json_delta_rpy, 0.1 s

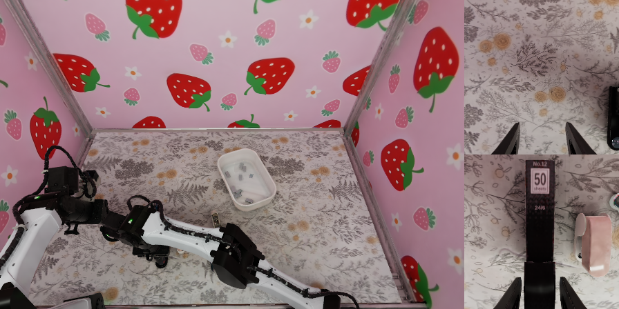R 193 165 56, 17 -1 -99, 0 -100 1, 41. L 272 344 141, 41 0 -91, 0 -100 0, 49. Camera -121 -59 885, 64 0 -77, -1 -100 0

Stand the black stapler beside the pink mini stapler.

{"right": {"position": {"x": -0.2, "y": -0.6, "z": 0.0}, "grip": 0.44}, "left": {"grip": 0.52}}
